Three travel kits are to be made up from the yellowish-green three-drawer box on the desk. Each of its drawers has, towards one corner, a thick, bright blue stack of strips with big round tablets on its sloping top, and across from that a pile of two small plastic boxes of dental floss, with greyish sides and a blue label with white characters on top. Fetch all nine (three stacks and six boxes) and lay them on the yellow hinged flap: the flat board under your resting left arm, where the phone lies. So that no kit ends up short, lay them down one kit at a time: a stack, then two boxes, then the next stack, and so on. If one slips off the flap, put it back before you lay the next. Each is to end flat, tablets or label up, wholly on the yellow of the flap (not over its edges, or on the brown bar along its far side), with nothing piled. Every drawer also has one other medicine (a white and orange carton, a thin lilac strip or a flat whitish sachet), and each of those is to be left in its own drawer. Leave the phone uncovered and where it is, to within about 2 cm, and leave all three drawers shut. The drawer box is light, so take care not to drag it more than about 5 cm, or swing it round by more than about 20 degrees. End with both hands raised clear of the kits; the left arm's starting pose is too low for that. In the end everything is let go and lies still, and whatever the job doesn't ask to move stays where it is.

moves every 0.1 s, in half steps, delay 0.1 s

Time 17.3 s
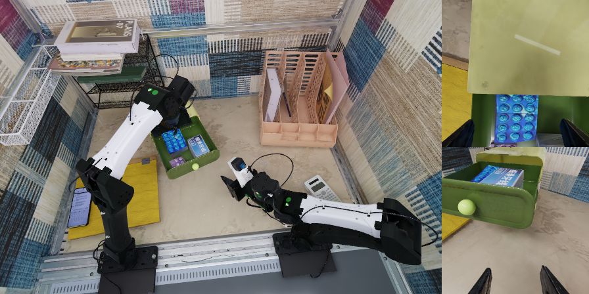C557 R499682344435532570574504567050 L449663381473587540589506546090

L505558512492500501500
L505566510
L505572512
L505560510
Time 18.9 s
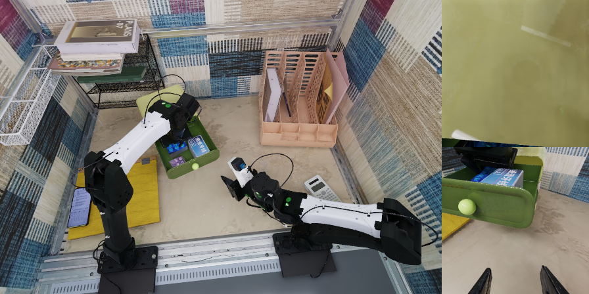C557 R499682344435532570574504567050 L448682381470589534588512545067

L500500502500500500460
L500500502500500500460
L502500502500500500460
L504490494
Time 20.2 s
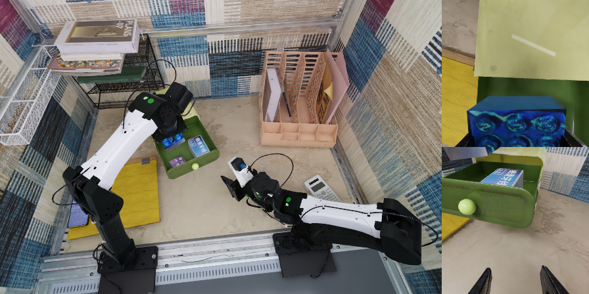C557 R499682344435532570574504567050 L447661374476587543587500549066

L414504460500464504490
L411506458500462504490
L409504456502462502490
L411506456504462502490
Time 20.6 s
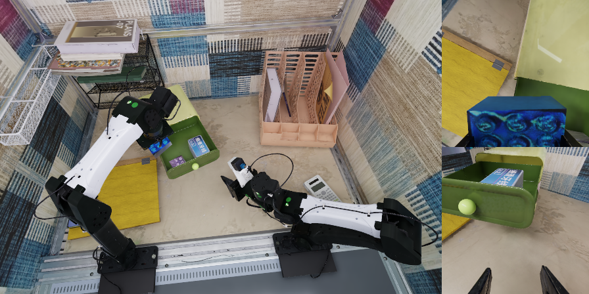C557 R499682344435532570574504567050 L435661368470587538578500563066

L415512458504462502490
L418520462502460504490
L420526465500458504490
L436524474500464504490
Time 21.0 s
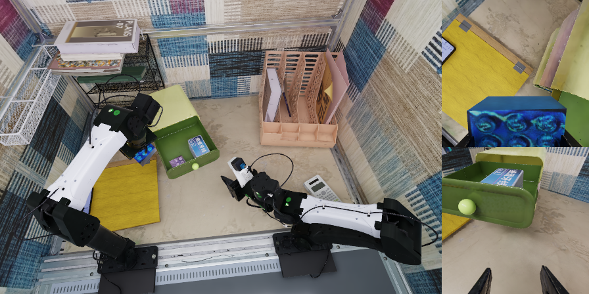C557 R499682344435532570574504567050 L421664360464588531565500576066

L436530474500462504490
L434534471500460502490
L440534474500464502490
L440536474500464502490
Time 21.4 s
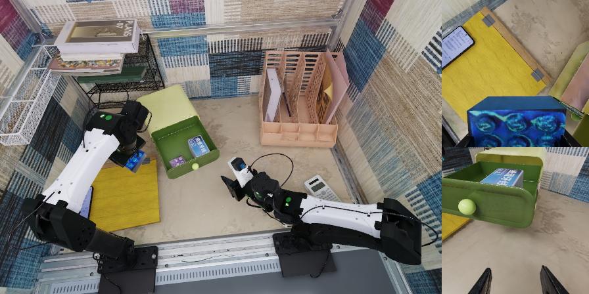C557 R499682344435532570574504567050 L411669355459589521550502587066

L442540474500464502490
L445538476500466502490
L442542474498464502490
L442544474498464502490
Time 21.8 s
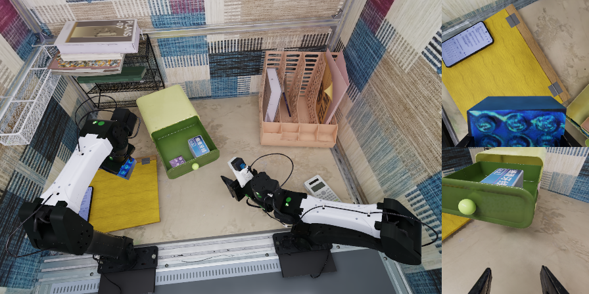C557 R499682344435532570574504567050 L401676350456589512534504594066

L446542474498466502490
L446544472498466502490
L444544472498464502490
L446542472498466502490
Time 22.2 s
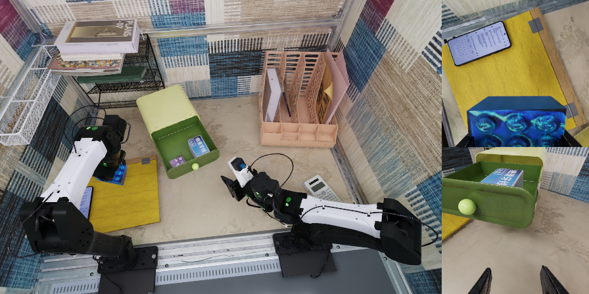C557 R499682344435532570574504567050 L392683345455589502517506598066

L444544470496464500490
L444548470494464500490
L448548470494466500490
L456554473492470499490
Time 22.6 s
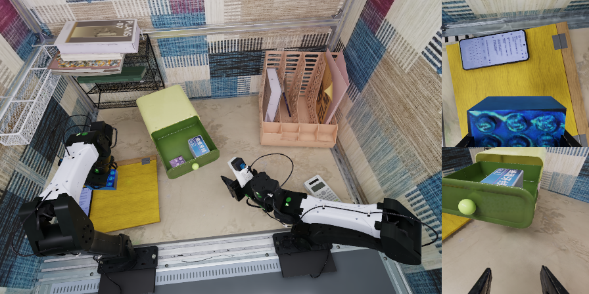C557 R499682344435532570574504567050 L382689340455589493498506600066

L465554478492472497490
L471550482492474497490
L475544484494478498490
L485540489494486498490
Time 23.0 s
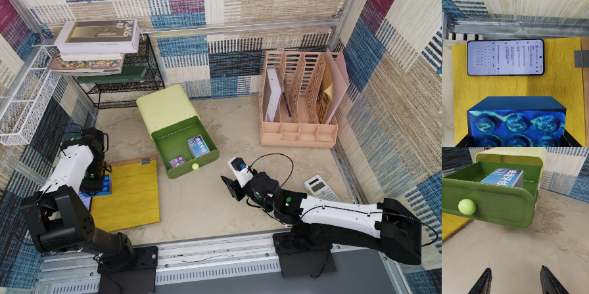C557 R499682344435532570574504567050 L375695336457589485484509598066

L493538489494490500490
L499536492494494500490
L499534492494496498490
L497532492494496500490
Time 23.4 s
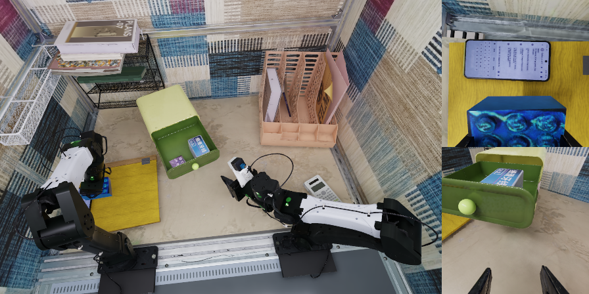C557 R499682344435532570574504567050 L374699335458589484481508598066

L497530492494496498490
L499532490492498497490
L499526490492498497490
L501520492492498497490
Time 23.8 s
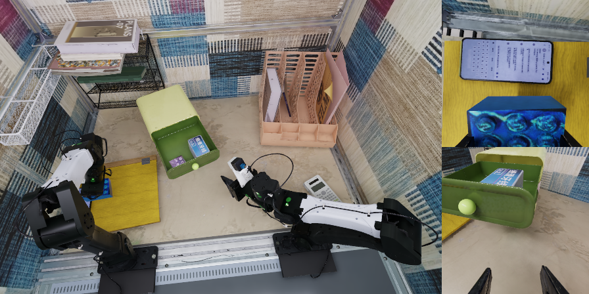C557 R499682344435532570574504567050 L373702335458589484480507598066

L503516492492498497490
L503514490490500497490
L503514490490500497490
L503514490490498497490
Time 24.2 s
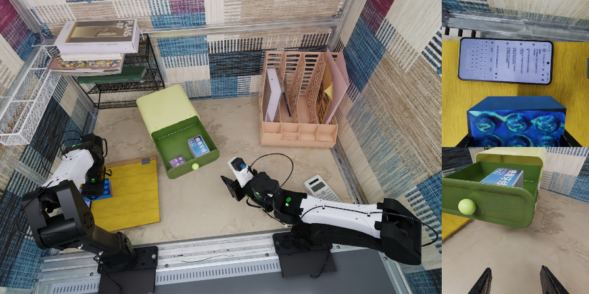C557 R499682344435532569574504567050 L373702335458589485479507598066

L503512490492498497490
L503506492
L503500492
L503500492
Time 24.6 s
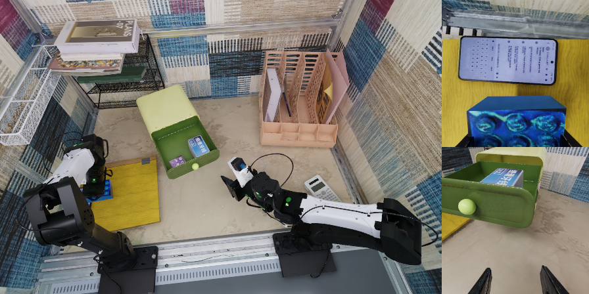C557 R499682344435532569574504567050 L373704335459589482479510597066

L502500494
hold
hold
hold
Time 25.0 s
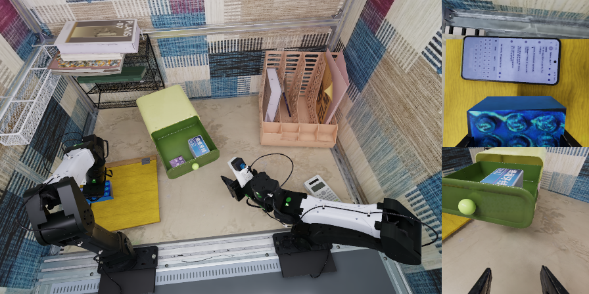C557 R499682344435532569574504567050 L373704334459589481479511597066

hold
L500512506502504498490
L497524510504508496490
L497540512506508496490
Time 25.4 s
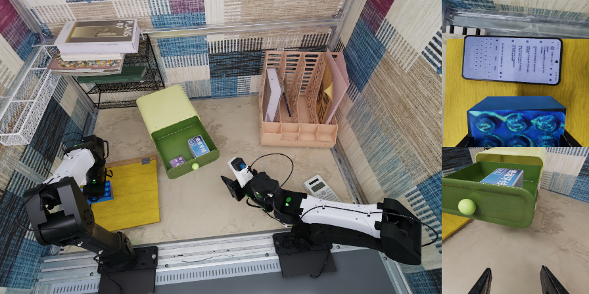C557 R499682344435532569574504567050 L373705334459589480479512597066

L495550516508506499490
L495552518506506500490
L495550518506506500490
L495534518506504500490
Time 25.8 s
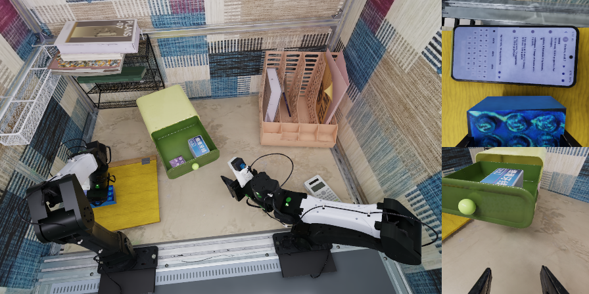C557 R499682344435532569574504567050 L374713332461590480480513597066

L495522514504504500490
L495510514504504500490
L495506512
L497504508
